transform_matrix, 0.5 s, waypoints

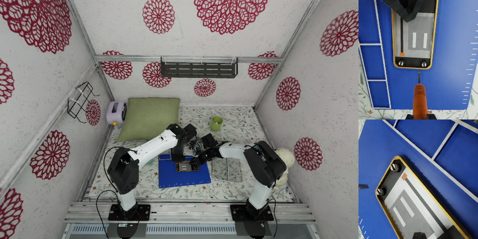R 252 -14 30, -9 71 -70, 56 -55 -62, 0. L 228 65 133, 2 -2 -100, -100 -8 -2, 13. Camera -132 71 868, 66 -1 -75, 0 -100 2
right matrix: 0.823 0.562 -0.087 0.252 0.448 -0.546 0.708 -0.014 0.350 -0.622 -0.701 0.030; gripper: 0.000
left matrix: 0.076 -0.997 0.024 0.228 -0.997 -0.077 -0.018 0.065 0.020 -0.023 -1.000 0.133; gripper: 0.013

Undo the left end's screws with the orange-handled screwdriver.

right matrix: 0.818 0.571 -0.068 0.251 0.440 -0.545 0.714 -0.014 0.370 -0.614 -0.697 0.058
left matrix: 0.074 -0.997 0.023 0.229 -0.992 -0.076 -0.102 0.067 0.103 -0.015 -0.995 0.159; gripper: 0.000
